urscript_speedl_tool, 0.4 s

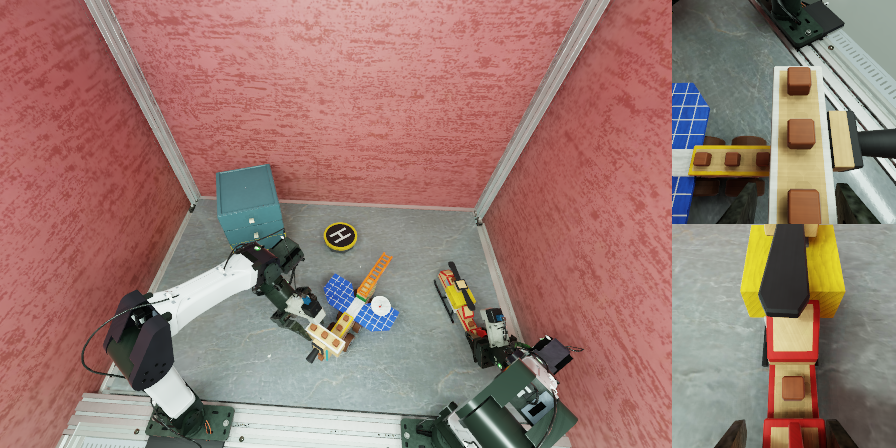R 394 836 295, -19 63 75, 97 1 23, 49. L -51 722 268, 62 64 -46, -58 -2 -81, 49. Camera 896, 1 77 64, 100 -1 0

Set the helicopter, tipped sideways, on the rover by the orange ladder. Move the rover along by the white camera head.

speedl(in_tool([-0.005, 0.000, 0.019, 0.00, -0.01, 0.01]), a=5) # right
rq_move(120) # right
speedl(in_tool([0.000, 0.002, 0.000, 0.00, 0.01, 0.00]), a=5) # left
rq_move(120) # left
